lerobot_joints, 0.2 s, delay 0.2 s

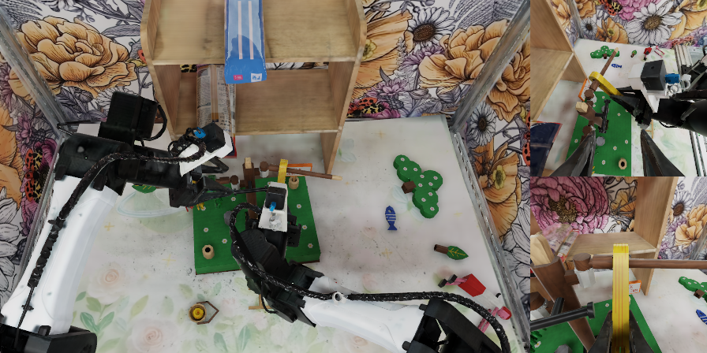R joints 56 102 65 19 64 17, 377 -28 226, 97 -19 -13, -19 -98 1, 14. L joints -15 104 118 -73 49 50, 354 75 335, 14 -82 -56, -99 -17 0, 45. Camera -8 14 926, 53 -2 -85, -2 -100 1
{"right_j1.pos": 55.6, "right_j2.pos": 102.4, "right_j3.pos": 64.5, "right_j4.pos": 18.9, "right_j5.pos": 64.5, "right_j6.pos": 16.8, "right_grip.pos": 15, "left_j1.pos": -15.1, "left_j2.pos": 103.8, "left_j3.pos": 118.2, "left_j4.pos": -72.6, "left_j5.pos": 49.0, "left_j6.pos": 50.1, "left_grip.pos": 48}

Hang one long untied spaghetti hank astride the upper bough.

{"right_j1.pos": 55.5, "right_j2.pos": 102.4, "right_j3.pos": 64.3, "right_j4.pos": 18.8, "right_j5.pos": 65.0, "right_j6.pos": 17.2, "right_grip.pos": 37, "left_j1.pos": -15.1, "left_j2.pos": 103.8, "left_j3.pos": 118.2, "left_j4.pos": -72.6, "left_j5.pos": 49.0, "left_j6.pos": 50.1, "left_grip.pos": 49}
